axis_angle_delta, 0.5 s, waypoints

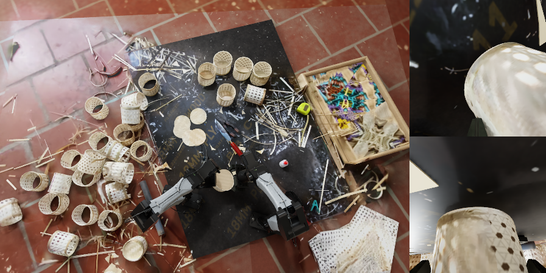R 144 20 71, -26 52 -81, -92 -38 6, 84. L 107 108 68, 8 -34 -94, 30 -89 35, 0. Camera -30 97 1423, 25 8 -96, 29 -96 0

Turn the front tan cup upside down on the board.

right position: 1.1 -1.2 0.2; rotation: -0.28 -0.96 -0.07 3.0; gripper: 9.0
left position: 0.6 2.5 1.4; rotation: 0.41 -0.44 0.80 2.8
